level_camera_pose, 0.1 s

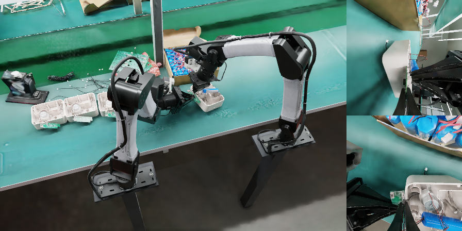R 91 931 777, -29 96 1, 83 24 51, 2. L 75 946 751, 86 29 43, 30 -95 4, 2. Camera 1004, 0 82 57, 100 0 0
R523733444471596501583524551002 L519736438586529543530405504002

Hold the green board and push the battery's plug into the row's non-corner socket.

R523735444475597499583522551000 L520735437588526540528404500000
